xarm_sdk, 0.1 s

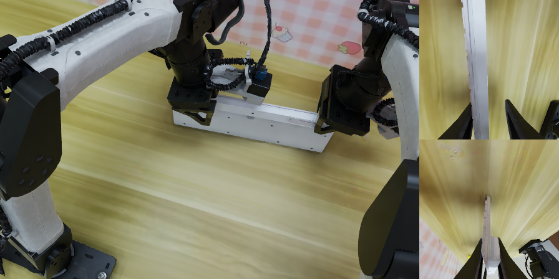R 354 -110 105, -17 21 -96, -98 -17 13, 20. L 310 75 107, -11 -28 -95, -98 -14 16, 46. Camera 39 -33 764, 31 12 -94, 36 -93 0
right.set_servo_cartesian([354.2, -110.0, 105.3, 172.1, 13.7, -82.3])
right.set_gripper_position(178)
left.set_servo_cartesian([310.4, 75.3, 107.0, 170.5, -14.9, -79.3])
left.set_gripper_position(417)

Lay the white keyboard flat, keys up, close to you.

right.set_servo_cartesian([354.9, -110.0, 104.9, 172.0, 13.8, -82.8])
right.set_gripper_position(0)
left.set_servo_cartesian([317.8, 86.3, 104.2, 172.4, -13.2, -78.3])
left.set_gripper_position(323)
